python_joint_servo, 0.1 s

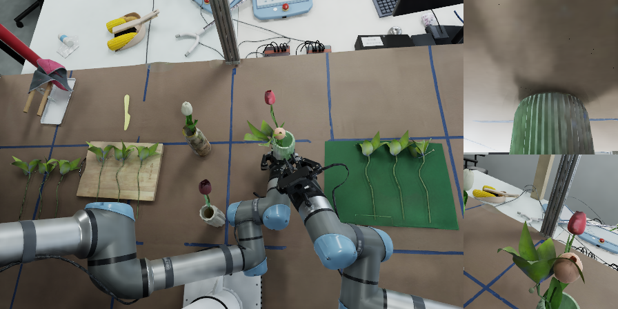R joints 14 -91 127 -50 48 33, 433 -231 273, 83 26 -50, 43 -86 27, 20. L joints -13 -170 -25 -139 -41 112, 539 -216 65, 86 -9 -50, 10 100 -1, 72. Camera 166 -193 1093, 33 15 -93, 3 -99 -15
right.servo_j([0.253, -1.582, 2.210, -0.865, 0.830, 0.576])
right.gripper.move(0.020)
left.servo_j([-0.234, -2.967, -0.444, -2.428, -0.723, 1.955])
left.gripper.move(0.072)

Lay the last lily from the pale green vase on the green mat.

right.servo_j([0.206, -1.527, 2.089, -0.701, 0.734, 0.481])
left.gripper.move(0.031)
